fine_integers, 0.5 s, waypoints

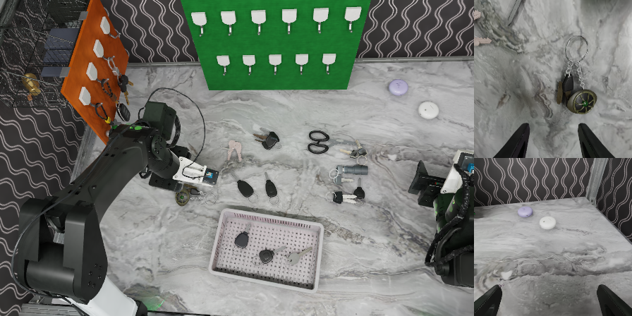R 364 -343 88, 93 -16 -33, -18 -98 -4, 90. L 345 248 74, 15 -8 -99, -96 22 -17, 47. Camera -3 -1 868, 44 13 -89, 7 -99 -11
36387,-34262,8764,24900,-2653,17678,9020,34463,24761,7392,-19101,23945,-2414,4735

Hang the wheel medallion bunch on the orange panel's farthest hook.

36392,-34265,8785,24892,-2654,17686,9020,34465,24761,7393,-19104,23935,-2438,4244
